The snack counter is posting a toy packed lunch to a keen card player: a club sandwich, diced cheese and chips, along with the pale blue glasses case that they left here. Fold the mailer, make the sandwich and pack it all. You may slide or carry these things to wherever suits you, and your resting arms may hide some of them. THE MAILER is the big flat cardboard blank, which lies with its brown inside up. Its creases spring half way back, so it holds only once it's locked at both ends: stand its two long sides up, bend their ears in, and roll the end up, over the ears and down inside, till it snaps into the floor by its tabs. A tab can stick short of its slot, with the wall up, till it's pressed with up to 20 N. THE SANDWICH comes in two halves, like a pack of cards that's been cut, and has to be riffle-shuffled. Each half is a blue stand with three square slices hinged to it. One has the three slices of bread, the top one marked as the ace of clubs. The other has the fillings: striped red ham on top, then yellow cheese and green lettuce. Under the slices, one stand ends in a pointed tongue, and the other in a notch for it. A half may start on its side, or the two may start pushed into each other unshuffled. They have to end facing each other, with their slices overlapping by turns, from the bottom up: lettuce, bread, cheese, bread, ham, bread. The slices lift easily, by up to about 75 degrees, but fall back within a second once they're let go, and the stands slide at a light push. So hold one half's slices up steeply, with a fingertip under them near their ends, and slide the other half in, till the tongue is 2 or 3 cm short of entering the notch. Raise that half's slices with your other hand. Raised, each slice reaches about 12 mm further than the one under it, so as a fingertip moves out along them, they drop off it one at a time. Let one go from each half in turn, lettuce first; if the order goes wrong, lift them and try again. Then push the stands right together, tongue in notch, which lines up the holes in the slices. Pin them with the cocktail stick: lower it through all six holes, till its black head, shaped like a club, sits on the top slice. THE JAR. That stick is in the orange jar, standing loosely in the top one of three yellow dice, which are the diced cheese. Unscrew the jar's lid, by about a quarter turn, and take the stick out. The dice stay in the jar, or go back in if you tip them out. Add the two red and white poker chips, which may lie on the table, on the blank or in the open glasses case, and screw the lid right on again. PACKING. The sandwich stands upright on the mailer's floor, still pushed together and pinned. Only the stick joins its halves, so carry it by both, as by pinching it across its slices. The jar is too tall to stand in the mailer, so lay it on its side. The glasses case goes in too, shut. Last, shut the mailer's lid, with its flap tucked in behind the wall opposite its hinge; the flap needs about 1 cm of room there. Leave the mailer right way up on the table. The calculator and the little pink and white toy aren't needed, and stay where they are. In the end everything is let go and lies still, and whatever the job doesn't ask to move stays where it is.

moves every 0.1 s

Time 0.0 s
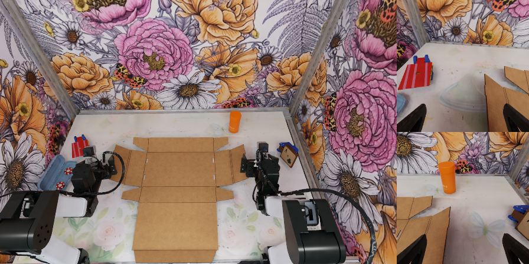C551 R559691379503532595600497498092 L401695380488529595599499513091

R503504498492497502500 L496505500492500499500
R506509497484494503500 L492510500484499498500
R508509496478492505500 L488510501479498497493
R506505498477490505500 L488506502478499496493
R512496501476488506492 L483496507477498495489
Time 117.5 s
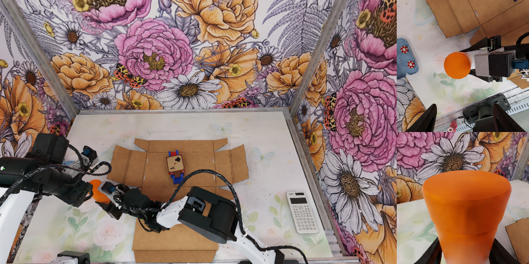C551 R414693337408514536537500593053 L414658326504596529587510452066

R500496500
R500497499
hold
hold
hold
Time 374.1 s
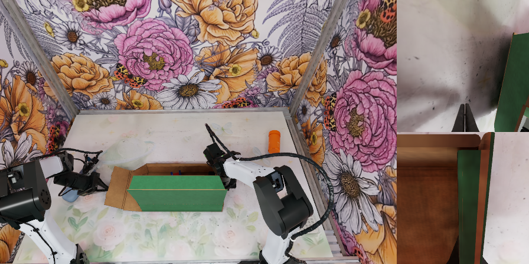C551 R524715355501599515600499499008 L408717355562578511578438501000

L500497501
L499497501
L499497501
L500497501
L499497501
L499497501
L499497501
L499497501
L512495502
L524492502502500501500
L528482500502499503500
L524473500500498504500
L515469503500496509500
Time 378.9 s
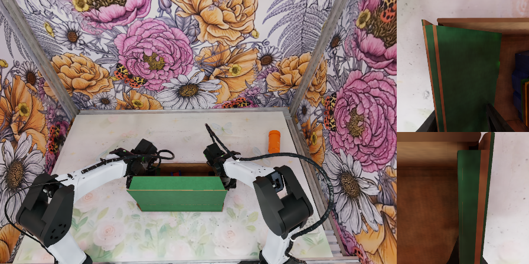C551 R524715355501599515600499499008 L451708354508598516600493497051

L492514511503496511493
L492514511503496509490
L492514511504496507492
L491514511503497506490
L491516510503497505490
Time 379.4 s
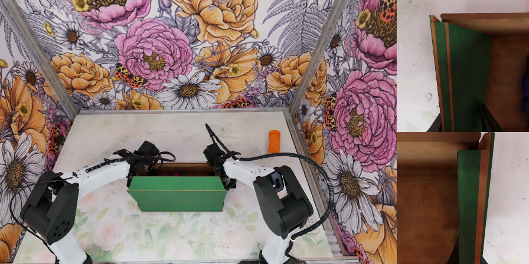C551 R524715355501599515600499499008 L449710355502599517600498497033

L490516509503497505490
L490517508502497504490
L490516507502498504490
L490515507501498504490
L493514504500499503490
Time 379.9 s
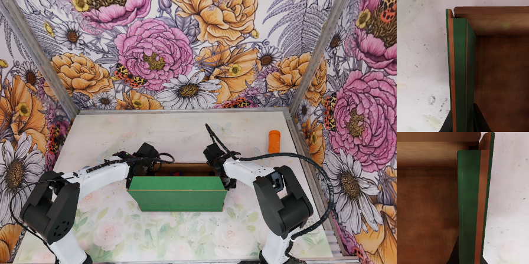C551 R524715355501599515600499499008 L448712355500598518600500498018

L496512501498499501492
L498512500497499501494
L498512500
L498512500
L498512501
L498512501498499501506
L498512501
L498512501
L498512500
L498512500
L499512500
L499512500
L499512500
L499512500
L498512500
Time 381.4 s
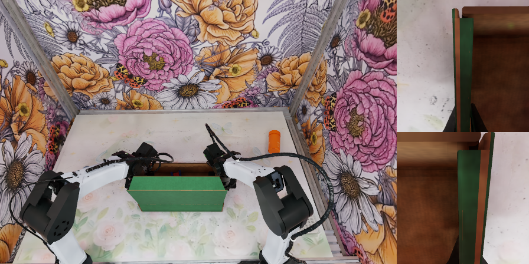C551 R524715355501599515600499499008 L447712355500599517600500499012

L499512500498499502490
L499512500
L499511501499499501494
L499511501499499501493
L499511501499499501493
L499511501
L499511501
L499511501
L499511501
L499511501
L499511501
L499511501
L499511501
L499511501
L499511501
L499511501
L499511501
L499511501
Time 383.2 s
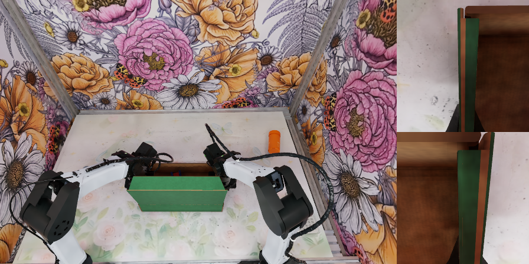C551 R524715355501599515600499499008 L447712355500599517600500498008

L499511501499499501527
L499511501499499501527
L499510501499499502521
L497503503
L497499505502498502500
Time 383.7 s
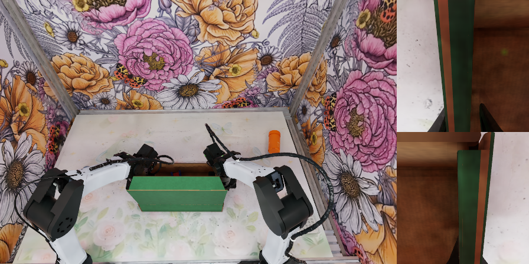C551 R524715355501599515600499499008 L447715354502599513600498498034

L496499505502498502500
L493483499500498504500
L489466493497498506500
L490448496498498506500
L494434503502498503500
